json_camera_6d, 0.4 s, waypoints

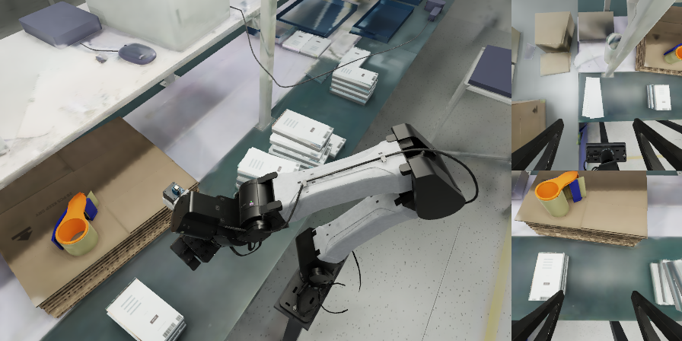R -127 130 685, -53 20 82, 57 -64 52, 93. L -472 347 242, -41 32 86, 58 -63 51, 94. Camera 834, 1 -63 -77
{"right": {"position": [-0.127, 0.130, 0.685], "rotation": [-0.631, -0.742, -0.227, 0.567, -0.641, 0.518], "gripper": 0.093}, "left": {"position": [-0.472, 0.347, 0.242], "rotation": [-0.703, -0.707, -0.075, 0.581, -0.632, 0.513], "gripper": 0.094}}

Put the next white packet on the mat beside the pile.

{"right": {"position": [-0.016, 0.041, 0.769], "rotation": [-0.826, -0.539, -0.166, 0.418, -0.782, 0.462], "gripper": 0.095}, "left": {"position": [-0.472, 0.347, 0.242], "rotation": [-0.703, -0.708, -0.075, 0.582, -0.632, 0.513], "gripper": 0.095}}
